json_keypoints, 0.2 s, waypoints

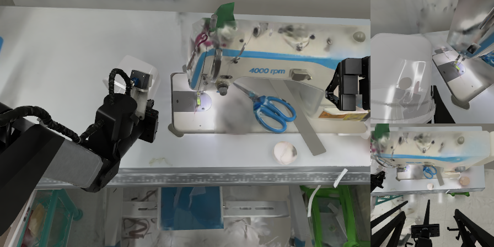R 277 -300 320, 46 -1 -89, -1 -100 0, 93. L 430 10 59, 82 -39 -41, -40 -91 7, 4. Camera 5 2 691, 51 -10 -86, -4 -100 9
{"right": {"points": [221.5, -299.0, 426.2, 277.9, -243.3, 319.8, 276.6, -356.5, 320.0]}, "left": {"points": [331.0, 57.3, 107.5, 425.1, -1.0, 59.6, 434.8, 21.0, 57.9]}}

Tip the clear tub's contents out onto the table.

{"left": {"points": [337.1, 51.6, 118.4, 435.7, -5.5, 79.3, 443.7, 12.7, 78.2]}}
